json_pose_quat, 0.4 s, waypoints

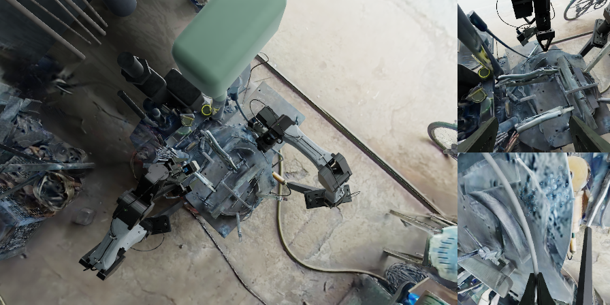R 270 -142 887, -30 38 -87, 41 -78 -48, 4. L 220 137 1144, 25 -66 -71, -93 -36 0, 78. Camera 212 0 2073, 5 0 -100, -16 -99 -1
{"right": {"position": [0.270, -0.142, 0.887], "rotation": [0.229, -0.937, -0.245, 0.102], "gripper": 0.004}, "left": {"position": [0.220, 0.137, 1.144], "rotation": [0.216, 0.762, -0.523, 0.313], "gripper": 0.078}}

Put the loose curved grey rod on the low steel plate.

{"right": {"position": [0.272, -0.140, 0.908], "rotation": [0.235, -0.938, -0.243, 0.081], "gripper": 0.000}, "left": {"rotation": [0.217, 0.762, -0.523, 0.313], "gripper": 0.077}}
